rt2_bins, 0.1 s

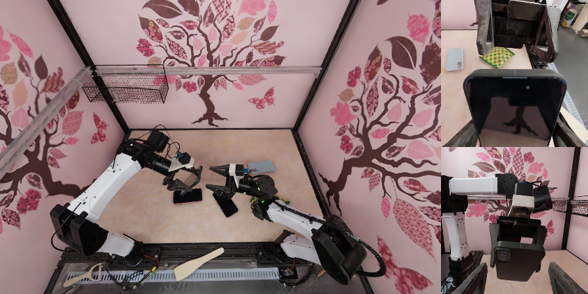R 197 -20 311, 16 95 26, 99 -17 2, 65. L 211 58 275, -18 -82 -55, -98 17 7, 74. Camera -130 -45 877, 64 -2 -77, -2 -100 0

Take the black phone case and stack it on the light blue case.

0 128 128 128 128 128 128 75 128 128 128 127 128 128 162
